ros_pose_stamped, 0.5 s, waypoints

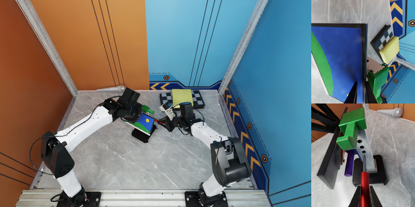R 357 -91 160, 34 80 -49, 82 -51 -27, 13. L 376 18 219, 51 -33 -80, 67 -43 60, 12. Camera -126 -66 896, 64 0 -77, 0 -100 0
right_pose: {position: {x: 0.3575, y: -0.0905, z: 0.1604}, orientation: {x: -0.785, y: -0.358, z: -0.372, w: 0.343}}
right_gripper: {position: 0.0127}
left_pose: {position: {x: 0.3764, y: 0.0181, z: 0.2187}, orientation: {x: 0.832, y: 0.454, z: 0.152, w: 0.281}}
left_gripper: {position: 0.0124}

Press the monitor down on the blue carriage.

right_pose: {position: {x: 0.3573, y: -0.0876, z: 0.1574}, orientation: {x: -0.789, y: -0.352, z: -0.367, w: 0.345}}
right_gripper: {position: 0.0000}
left_pose: {position: {x: 0.3765, y: 0.0180, z: 0.2147}, orientation: {x: 0.834, y: 0.454, z: 0.149, w: 0.274}}
